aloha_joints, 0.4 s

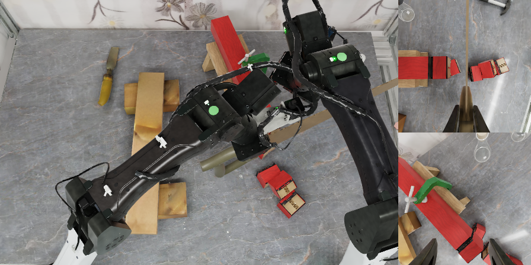R joints 17 109 114 -69 8 46, 436 -194 238, 45 -1 -89, -45 -87 -21, 60. L joints -52 126 136 -72 9 18, 302 -118 222, 16 -45 -88, -95 -31 -1, 17. Camera -1 -1 958, 40 1 -92, 1 -100 -1
[-0.916, 2.206, 2.372, -1.257, 0.161, 0.314, 0.18, 0.303, 1.898, 1.982, -1.204, 0.146, 0.795, 0.65]

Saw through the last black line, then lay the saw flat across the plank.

[-0.950, 2.335, 2.462, -1.407, 0.101, 0.303, 0.00, 0.228, 1.628, 1.726, -1.380, 0.284, 1.406, 0.64]
